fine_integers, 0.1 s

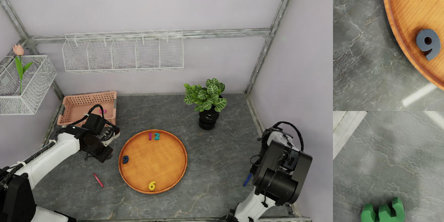R 201 -479 39, -21 -14 -97, -61 79 2, 73. L 293 200 106, 23 -10 -97, -60 -80 -6, 44. Camera -121 -68 876, 64 0 -76, -2 -100 -2
20093,-47895,3933,9341,-27342,967,7284,29336,19981,10575,29317,-9973,4008,4382

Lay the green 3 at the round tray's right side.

19913,-48382,2036,9438,-27302,1037,7320,30521,25542,12678,29833,-3009,8159,4266
